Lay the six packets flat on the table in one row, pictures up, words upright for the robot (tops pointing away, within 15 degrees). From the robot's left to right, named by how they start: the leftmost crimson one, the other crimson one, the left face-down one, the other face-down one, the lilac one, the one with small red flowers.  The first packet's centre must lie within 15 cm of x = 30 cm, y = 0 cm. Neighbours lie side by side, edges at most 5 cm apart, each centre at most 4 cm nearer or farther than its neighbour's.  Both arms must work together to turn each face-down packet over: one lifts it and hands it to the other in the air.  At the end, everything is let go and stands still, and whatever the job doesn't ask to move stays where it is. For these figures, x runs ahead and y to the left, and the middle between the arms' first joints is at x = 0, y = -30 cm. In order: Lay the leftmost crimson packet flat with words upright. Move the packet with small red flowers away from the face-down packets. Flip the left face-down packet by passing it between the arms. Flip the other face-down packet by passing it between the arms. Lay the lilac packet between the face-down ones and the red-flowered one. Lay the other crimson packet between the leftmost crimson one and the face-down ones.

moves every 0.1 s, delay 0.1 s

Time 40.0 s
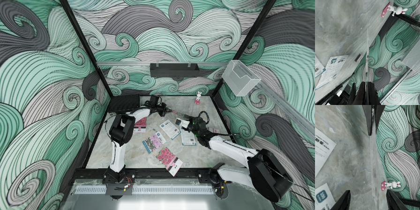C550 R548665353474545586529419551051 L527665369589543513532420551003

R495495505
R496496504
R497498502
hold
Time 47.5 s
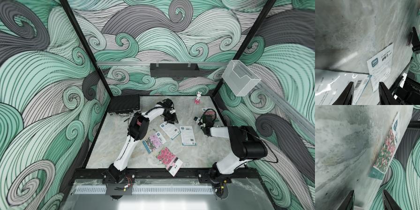C550 R608693355552563558538422550038 L537689354563576481574435482037

R462471474500503503500
R447475471497503504500
R438480468494504505500
R434478461494505503500
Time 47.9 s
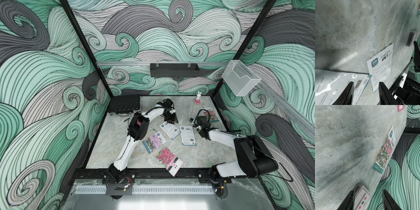C550 R593686349548564559539424551038 L537689354563576481574435482037

R437475452495506500500
R447467443499506495500
R456459440503505492500
R460461452507504490500
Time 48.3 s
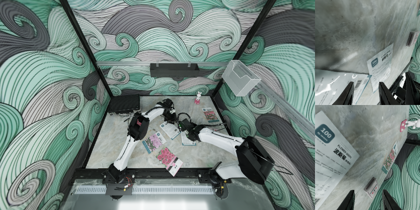C550 R567679337544568559537426557038 L537689354563576481574435482037

R460464465510502490500
R451484484511501490500
R443500495512500491500
R437515499513498493500
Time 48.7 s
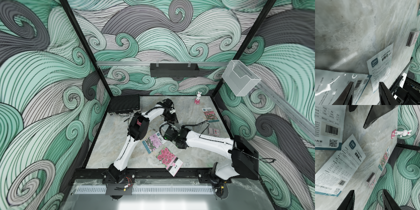C550 R547672328546560565530420553038 L537689354563576481574435482037

R434523499514496495500
R443525496513496497500
R453526496512496498500
R473517497510498499500
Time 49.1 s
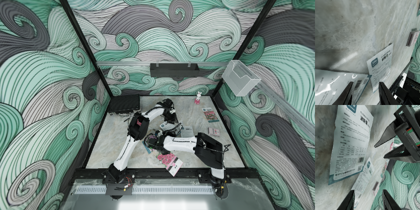C550 R526684327545552573523415547038 L537689354563576481574435482037

R486509499508499499500
R493499501506500500500
R494494502505499500500
R495493501504499500500
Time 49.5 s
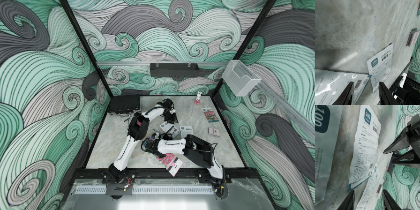C550 R522690326545549575522413544038 L537689354563576481574435482037

R496494500504499499500
R497494500504499499500
R497494500504499499500
R498495500503499498500
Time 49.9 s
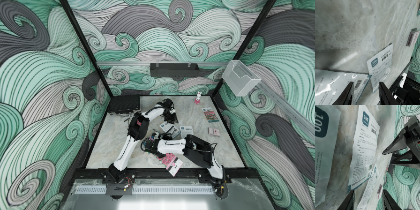C550 R521689327545548576523412542038 L537689354563576481574435482037

R500496500
R501498499
R502499499
hold
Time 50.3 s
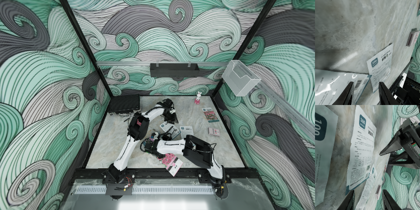C550 R520688327544546577522411540038 L537689354563576481574435482037

hold
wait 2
R500504500 L500504499
R499508500 L501508499
R499516500 L501515497
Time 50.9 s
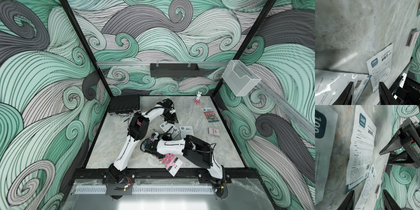C550 R521688326545545577521411540038 L537689354563576482573435482037

R499522500 L500523495
R499523500499500502500 L499528493
R500522500498501503500 L498526493498500502500
R501517499498501503500 L498519495
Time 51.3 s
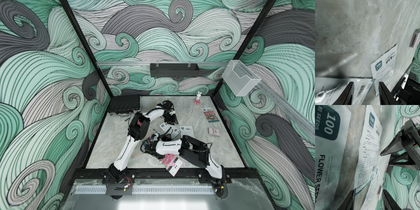C550 R520693327545545577520411540038 L537694354563575482573434482037

R502514498497501502500 L498513496499499502500
R503511498497501502500 L497509497
R503510498497501501500 L497509496499500503500
R503509498497501501500 L496509495499500503500
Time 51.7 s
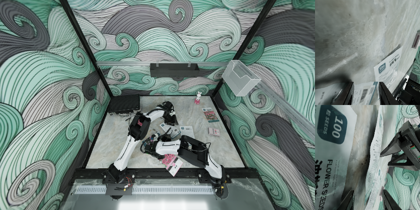C550 R520695327545545577521411540038 L537696354563575482573434482037

R503509498497501501500 L496509495499500503500
R503508498497501501500 L496509495499500503500
R503508498497501501500 L496509495499500503500
R503507498 L495509496499500504500
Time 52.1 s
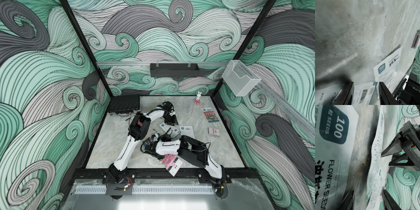C550 R520695327545546577522411540038 L538696354564575482573434482037

R503506498 L495508496499500504500
R502506497 L495507496498500504500
R502506497497500501500 L495507496498500504500
R502505498497501501500 L495507496498500504500
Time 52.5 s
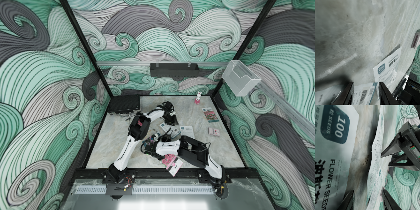C550 R520695327544545578521411539038 L538696354564574482572433482037

R502505498497501501500 L495507496498500504500
R502505498496501501500 L496507496498500504500
R502505498496501501500 L496506496498500503500
R502505498496501501500 L496506496498500503500
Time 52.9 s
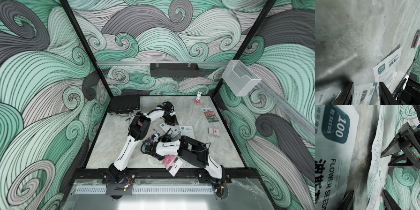C550 R520695327544544578521410539038 L538696354564574482572433482037

R502505498497502501500 L496506496498500503500
R502505498497502501500 L496506496498500503500
R502505498497502501500 L496507496498500503500
R502505498496502501500 L495506496498500503500
R502505498496502501500 L495506496498500503500
R503504500497501501500 L496506496498500503500
R504503503 L496506496498500503500
R507501509498501501500 L496506496498500503500
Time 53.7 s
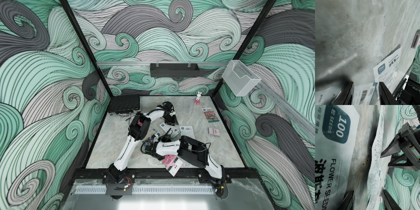C550 R520695327544544578520410539038 L538696354564574482572433482037

R510499516499501500500 L496506496498500503500
R513497522 L495506496498500503500
R513496525 L496506496498500503500
R510493523 L496506496498500503500
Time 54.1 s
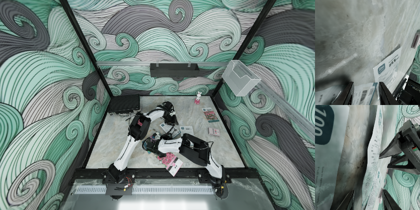C550 R523695330545545577520411540038 L538696354564574482572433482037

R507491521 L496506496498500503500
R503491516 L496504497499500503500
R501490512502498502500 L496503497499500503500
R499490508503499501500 L498496498499500502500
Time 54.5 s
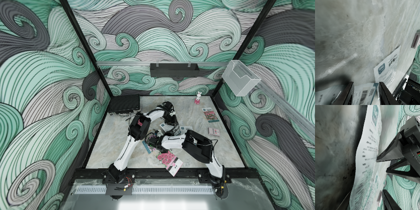C550 R527695335545547576520412542038 L538696354564574482572433482037

R499490507503499501500 L499490499500500501500
R499490506503500501500 L499487500
R499490506504500501500 L500484500500500500500
R499490506504500502500 L500484500
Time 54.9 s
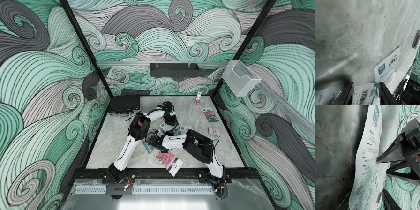C550 R527695336545547576519412543038 L538696354563575482573434482037

R499490506504500502500 L500484501
R499491505503500502500 L501484502
R499491504503500501500 L501484502
R499491503503500500500 L501484503
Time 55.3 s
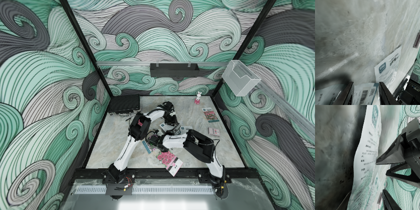C550 R527695337544548576521412543038 L538696353562576482574435482037

R499492502503500500500 L501484503
R499492502503500500500 L502484503501500497500
R499492502503500499500 L503485505502500496500
R499492501503500499500 L504486506503500495500
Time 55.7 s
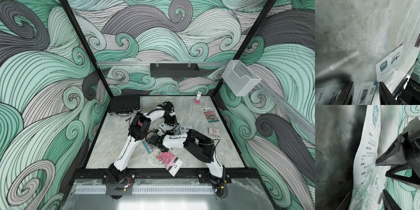C550 R527695337544548576522412543038 L537696352561577481575436483037

R499493501 L505486506503500495500
R499494501 L505486506503500495500
R498495501 L505487505503500495500
R498497501 L505488505502500496500
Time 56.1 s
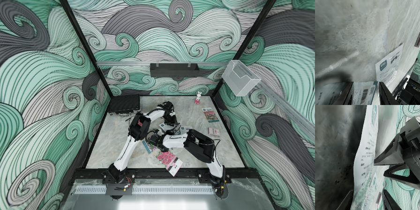C550 R527694337545547576521412542038 L537696352561577481575436484037

R498498500 L505490503502500496500
L505495502501501497500
L503497502
L501500502
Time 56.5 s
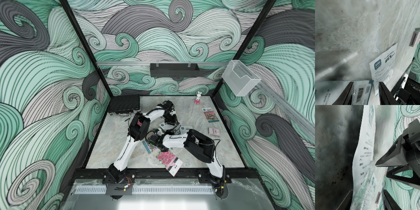C550 R527693337545546577521411541038 L538692353563575482573434482037

L501501501
L500503500
L500503500
L500504500
L500504500
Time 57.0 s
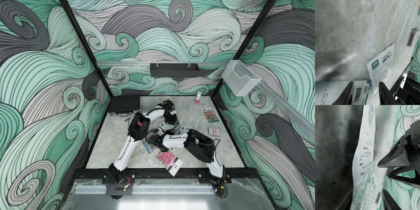C550 R527693337545546577521411541038 L538691353564575482572434482037

L499505499
L499505499
L499505499
R500499500500500500462 L499500499499500501535
R500497500500500501462 L499495500499500501535
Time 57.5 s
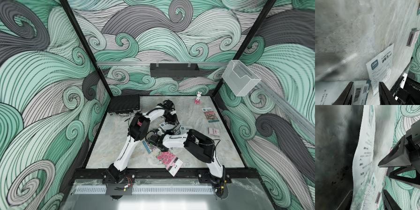C550 R527693337545546577521411541028 L539691353564575482572433481045

R500490500501500500483 L502484501499499501519
R500485500 L504475503
R502473500505501499500 L502463505499497499500
R504463500508502499500 L499457507499495498500
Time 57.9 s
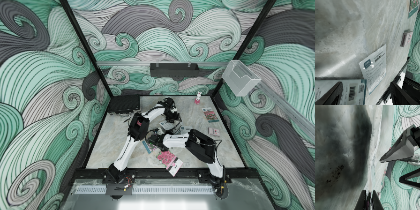C550 R526690338545545577522411540006 L540683356566574484571432479071

R511459500510506508496 L490453507499491494500
R517460500510509516496 L484440508501488490500
R523469500508513528496 L475424509505485484500
R528480499505515535496 L472411511509484478500
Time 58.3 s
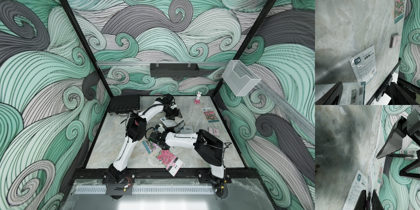C550 R528677338543543579534411529006 L538672357570571489569429484071

R528492499502516541496 L470410506511485475500
R521497498502515546496 L470415501512486475500
R513496498502514550496 L473432497510488478500
R508495498503512552496 L476444495509490480500
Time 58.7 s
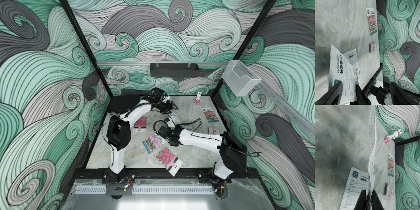C550 R538669337538554575569429517006 L527646357584554507555418485071

R503492499504511553496 L484461497506493485500
R500492498504509553496 L490473499505496489500
R493494500503507553496 L493487501501497493500
R488497501501505553496 L491498499498497496500
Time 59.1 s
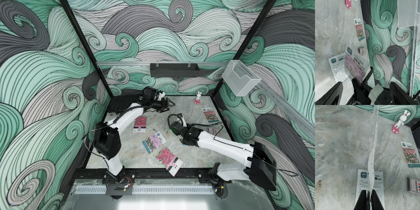C550 R544663336518563575596471502006 L522635356589542515544412484071

R477504506497503553496 L481514496492494498500
R468510509493500553496 L472524492488492499500
R460512511490496554496 L461536486482488500500
R457511511488493555496 L456542482478487500500
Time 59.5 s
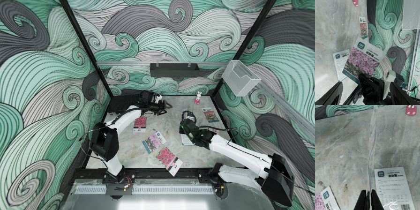C550 R544663337493567574598519493006 L516643354588544515545411495071

R455501508489491556496 L455544476477486499500
R454492506490488557496 L457543473476485498500
R452482498491485557496 L465530470481487494500
R452474492492483557496 L473516470486488489500
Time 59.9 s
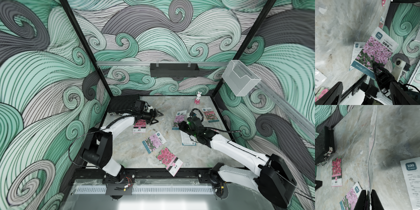C550 R537667340459564565577562487006 L501659345585551515546415525071

R452465481492480555496 L484492470495491482500
R453457473492477554496 L492474470503494476500
R460453462492473551496 L497459465509499472500
R467450453492470549496 L498451460513502470500
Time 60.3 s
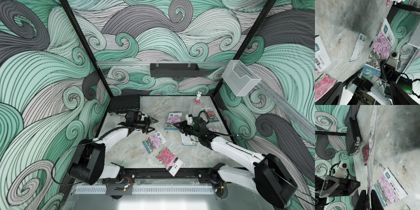C550 R527661336426542552539590483006 L495662333590540519531412537071

R477455452494470540496 L497454458513505473500
R484458454496472532496 L496459456513507476500
R490467466500478521496 L496468466510507482500
R494477476503484514496 L496477474508505487500
